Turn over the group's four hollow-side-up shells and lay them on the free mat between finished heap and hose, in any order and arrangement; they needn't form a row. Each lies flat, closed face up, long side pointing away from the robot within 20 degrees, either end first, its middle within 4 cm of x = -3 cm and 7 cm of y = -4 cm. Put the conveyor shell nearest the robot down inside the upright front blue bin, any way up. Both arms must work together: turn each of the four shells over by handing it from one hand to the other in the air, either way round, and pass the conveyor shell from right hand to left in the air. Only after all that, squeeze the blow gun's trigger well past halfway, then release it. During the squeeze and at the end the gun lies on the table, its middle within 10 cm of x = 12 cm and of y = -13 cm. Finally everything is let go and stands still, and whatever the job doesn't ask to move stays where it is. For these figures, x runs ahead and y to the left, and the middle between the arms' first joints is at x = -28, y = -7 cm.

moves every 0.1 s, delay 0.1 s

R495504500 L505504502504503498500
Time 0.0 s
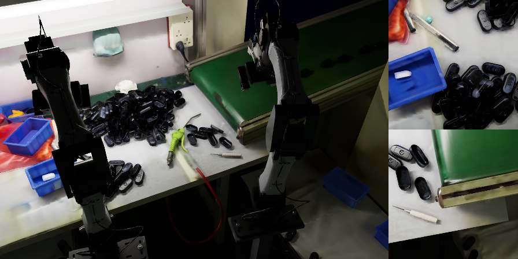C541 R546661486491589544597498524092 L412656454490586549598499522092

R491508501 L510507503507505497500
R485514501500500500490 L518510505513510494500
R480516500500499500490 L524508505518513493500
R478517498501500500489 L529509504520516491500
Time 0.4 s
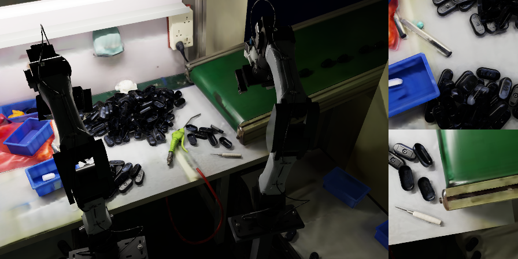C541 R542667487489590542596499526083 L414662456496582557598494516092

R479515498502501501493 L532510505520518490500
R479515497502502501490 L532510506520519490500
R480515498501502500493 L533510506520520490500
R479516498501502500490 L534509506520520490500
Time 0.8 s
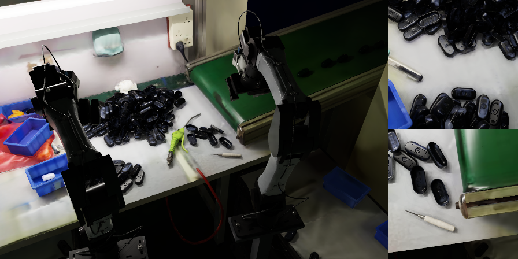C541 R535673487488590541596500528072 L421668458509571570599486501092

R480516499502502500493 L534508505520521490500
R480516499502502500490 L534508504520522490500
R480515499502502500493 L533507504520522491500
R480515499502502501490 L534507503519522491495
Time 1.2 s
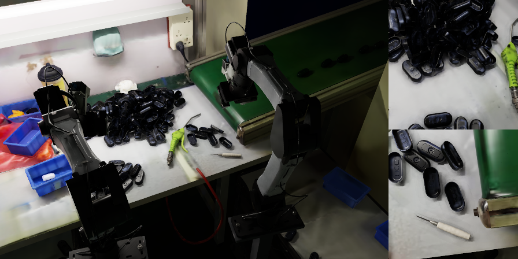C541 R528680487488590541596499529060 L428674461528555579596480480092

R480517499501502501493 L534507502519522491495
R481518500501501500490 L534508500518523491500
R480519501501501500493 L535509499517524491500
R480522501500501499491 L536509499516524492500
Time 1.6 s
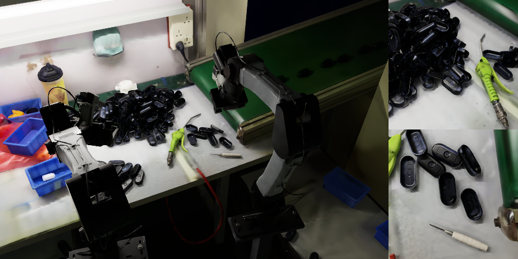C541 R520685487486590542595500531047 L435679464545536582589481459088

R480524501499501499493 L536512499515525492500
R481524502 L535514498513525491500
R481523503 L534515497512524491500
R482524503 L533515496509524491500
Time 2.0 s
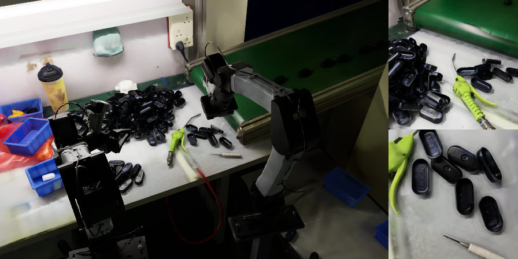C541 R513693488486590542595500532039 L443683467563518575577491437088

R484524503 L530514494506522491500
R490518502 L523510493502517492500
R493515502 L519508492499514493500
R494513504 L516506494500512495500
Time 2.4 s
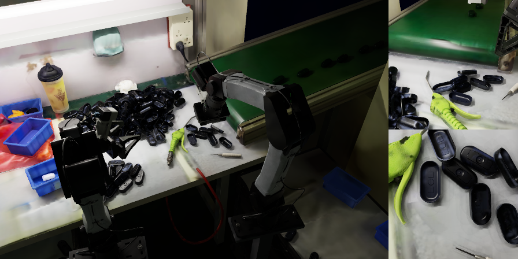C541 R509700489486590541595500531039 L451687468577507564564497423088

R495514504 L515506495500511496500
R496514502 L513506495499510496500
R497511502 L511504495499508497500
R496509502 L510503496499508497500
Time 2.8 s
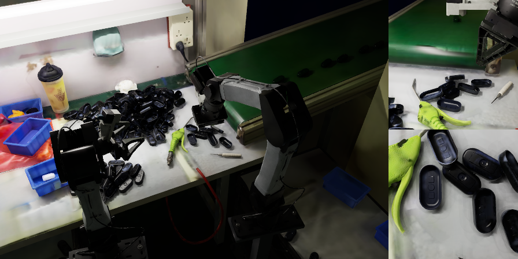C541 R507703491487590542595500531039 L454689468582503557557499418088

R496509502 L511502496500508498500
R496510502 L511502496500508498500
R497509501 L509500496500507498500
R498507500 L507501497499505498500
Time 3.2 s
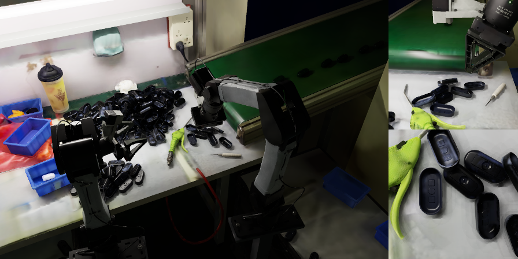C541 R507706492487590542595500531039 L456689468585501553553501415088

R498504500 L505501497498504498500
R498503500 L504501497498503499500
R498502500 L503500497498503499500
R498502500 L503500497499503500500
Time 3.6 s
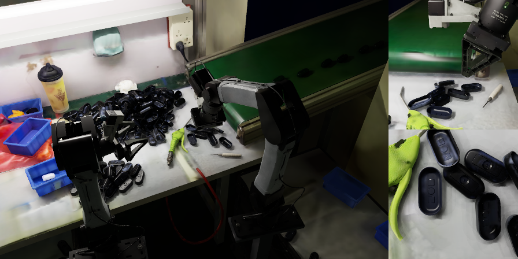C541 R507706492487590542595500531039 L457690468586500552552500414088

R498502500 L503499497
R498502500 L503498497
R498502500 L503496497502503501500
R499502500 L503496497502503500500
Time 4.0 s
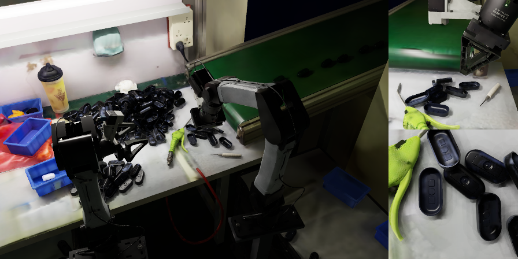C541 R506706492487590542595500531039 L457691468586501551551497414088

L503495497503502501500
L503497497
L503499497
L503498497
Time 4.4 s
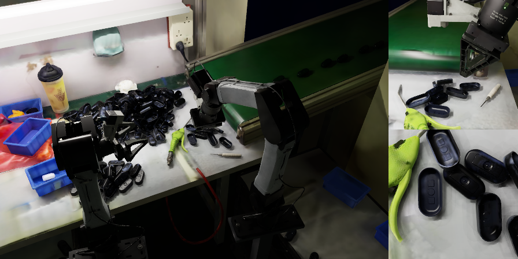C541 R506707492488590542595499530039 L457690468586500551551498414088

L503498497
R495509504 L503498497
R491517509 L503498497
R488529512 L503498497
R487534513 L502498498
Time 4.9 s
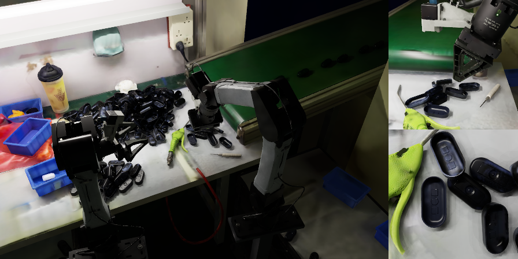C541 R504710495487589543595499530039 L457690468586500551551498414088

R489528510 L501498498
R492525508 L501498498
R493521508 L501498498
R494520507 L501498499
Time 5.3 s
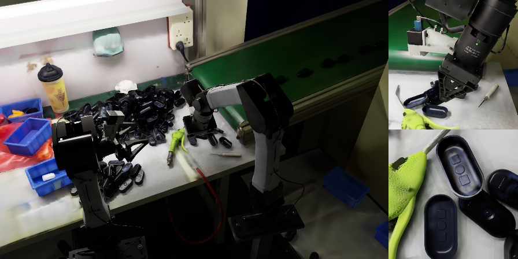C541 R500720499487590543595499530039 L458690467586500550550498414088

R496519504 L501498499
R497515503 L501498499
R498508502 L501498499
R499507501 L500498499
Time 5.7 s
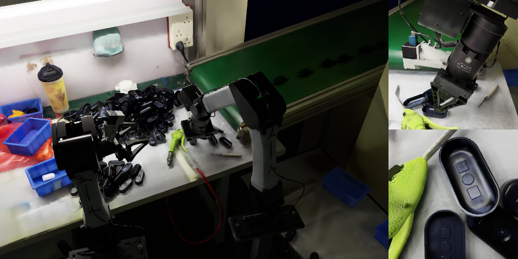C541 R498727500488590542595499530039 L458690467586500550550498414088

R499507501 L500498499
R500509501 L500498499
R501510500
R500507500
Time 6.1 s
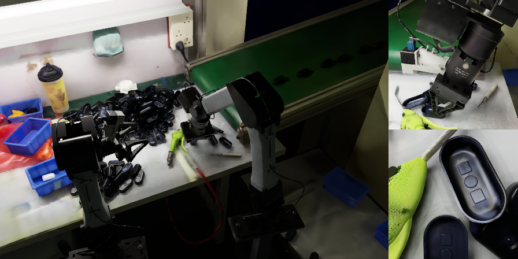C541 R498729501487590542595499530039 L458690467587500550550498413088

R500506500
R500505501
R500504500
R500503500
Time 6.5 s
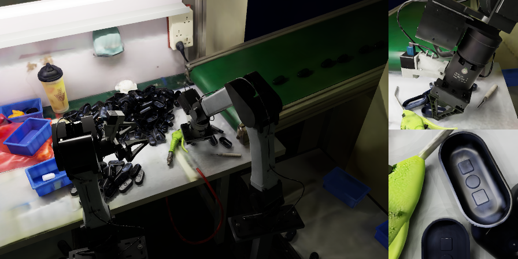C541 R498730501487590542595499530039 L458690467587500550550499413088

hold
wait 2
R500500500500500500495
R500500500500500500495
R500500500500499500492
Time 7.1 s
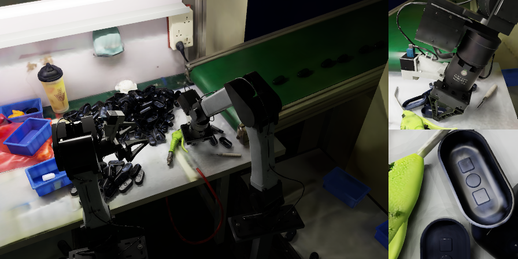C541 R498731501488590542595499530036 L458690467587500550550499413088

R500500500500500501492
R501500500500500500492
R501500500500500500492
R501500500500499500492
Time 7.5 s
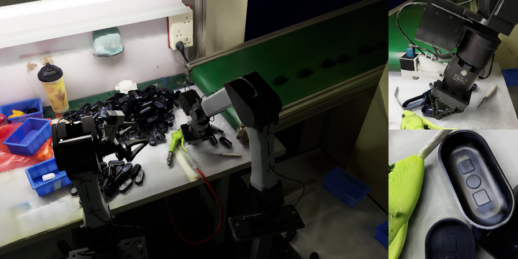C541 R498731501487590542595499530027 L458690467587500550550499413088

R501500500500499500495
R501500500500500500506
R499491501502499502500
R498482503504499503500
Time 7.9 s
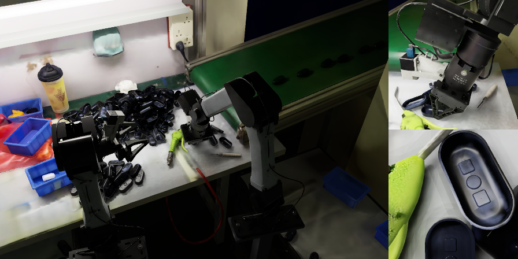C541 R498731501487590543595499530027 L458690467587500550550499413088

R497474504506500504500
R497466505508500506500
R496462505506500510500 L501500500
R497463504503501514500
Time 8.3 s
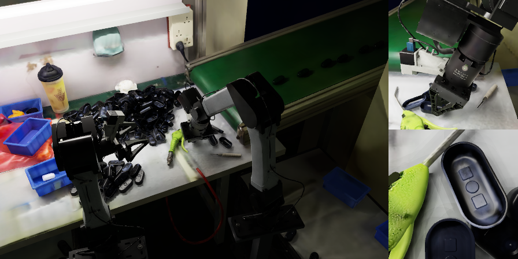C541 R497727502485588546595501530027 L458690467587500550550499413088

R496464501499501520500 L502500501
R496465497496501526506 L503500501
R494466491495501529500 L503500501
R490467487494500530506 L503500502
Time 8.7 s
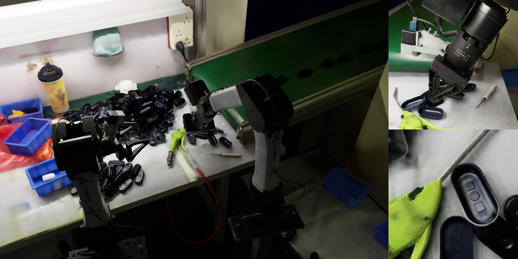C541 R497719502472584546595516528021 L458689467587500549549499413088

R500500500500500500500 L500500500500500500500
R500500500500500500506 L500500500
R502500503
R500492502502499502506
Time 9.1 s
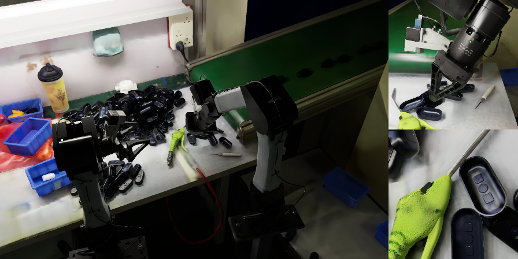C541 R496719500466583544593525525016 L459689467587500549549499413088

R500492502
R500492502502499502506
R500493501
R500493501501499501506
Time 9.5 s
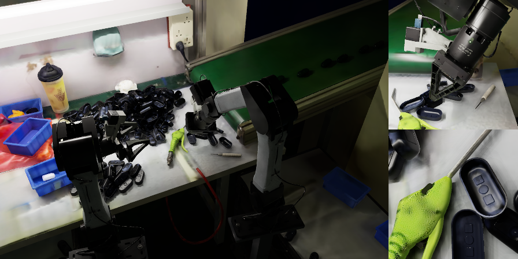C541 R496718501465583544593525525012 L459689467587500549549499413088

R500493501
R500492501501499501506
R500492501
R500492501501499502506
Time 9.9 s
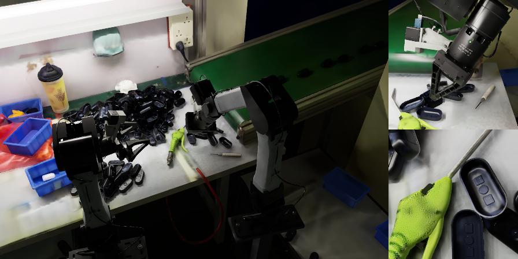C541 R496718501465583544593526525007 L459689467587500549549499413088

R500492502
R500493501501499501506
R500492501
R500492501501499501506
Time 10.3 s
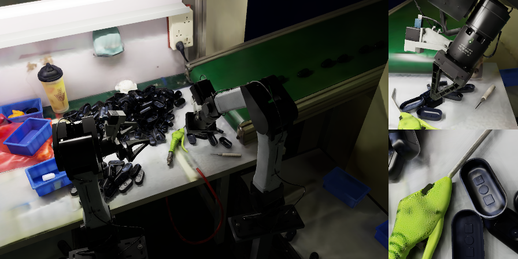C541 R496718501465583544593526525002 L459689467587500549549499413088

R500493501
R500492501501499502506
R500492501
R504492500501499497514
R508491498501499492508
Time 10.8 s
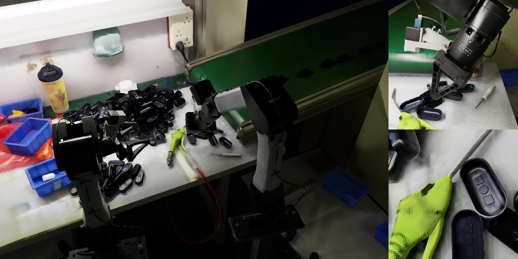C541 R496719500466583544593525525006 L459689467587500549549499413088

R511488498502499488511
R509482503504498488506
R506477508507497489505
R505476510507497491500
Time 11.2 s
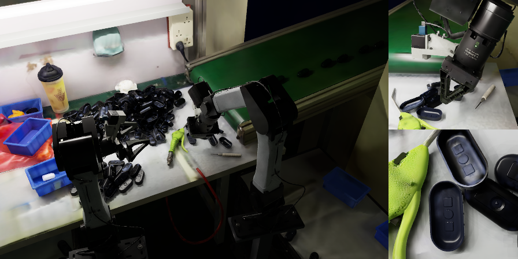C541 R501721497478589540596513524016 L459689467587500549549499413088

R505478508506497492500
R505478507506497493500
R504479507506497494500
R501479507506497496500
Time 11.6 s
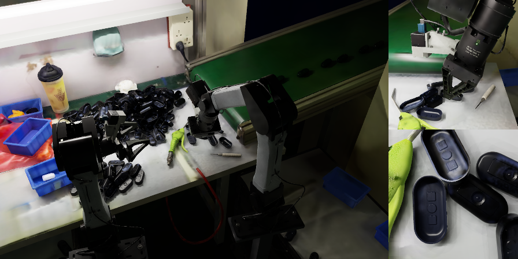C541 R504720496486591540597504525016 L459689467587500549549499413088

R499478509506498499500
R497478509505498501500
R496479508505498501500
R496479508505498502500
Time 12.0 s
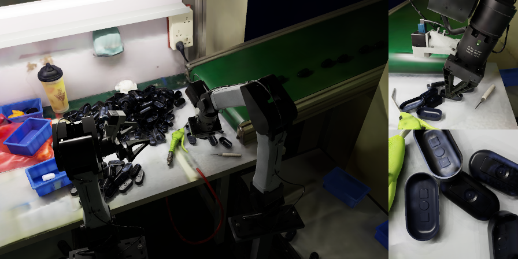C541 R505720496489591540597500526016 L459689467587500549549499413088

R496480508505498502500
R496480507505498502500
R496480507505498502500
R496480507505498502500
R496480507505498502500
R496480507505498502500
R496482507504498502500
R497487505503499501500
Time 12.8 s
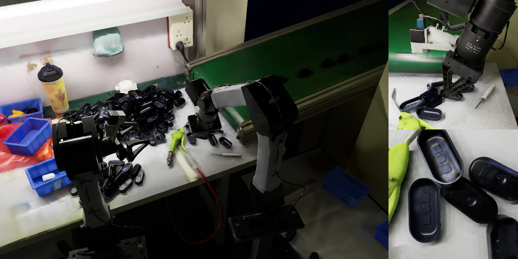C541 R504717497488590543596501527016 L459689467587500549549499413088

R499494502
hold
hold
hold
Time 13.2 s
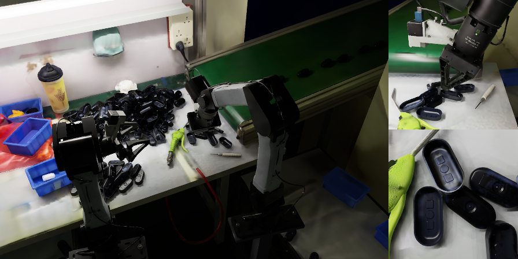C541 R504715498487589544596501527016 L459689467587500549549499413088

hold
R499498501
hold
hold
hold
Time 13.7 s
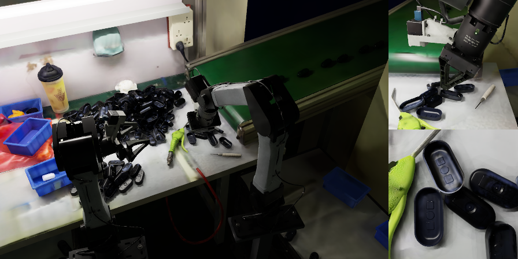C541 R503715498487589544596501527016 L459689467587500549549499413088

hold
R496507506501499501500
R491514512
R490523514
R492533510
R494533506498500499500
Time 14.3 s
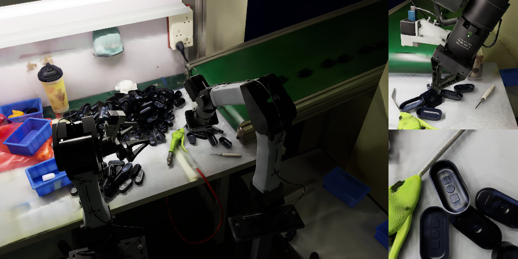C541 R501717503485587547596501528016 L459689467587500549549499413088

R496529505
R499526501497500499500
R502529497496500498500
R503528496496500498500
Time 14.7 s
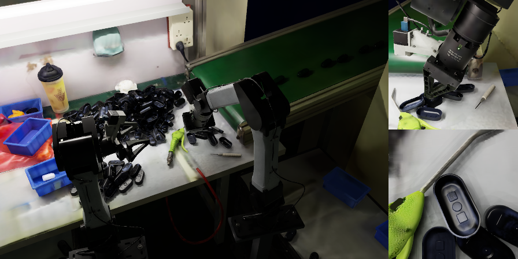C541 R498720506483585549596502528016 L459689467587500549549499413088

R504529495495500497500
R506530492494500497500
R506529492495500497500
R506527492495500497500
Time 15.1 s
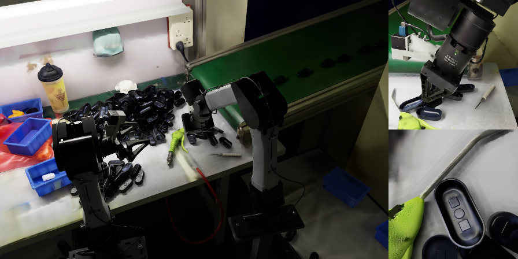C541 R497722507483585550596503528016 L459689467587500549549499413088

R508527490493500496500
R509526488492500495500
R509523489493500496500
R507521491494500497500
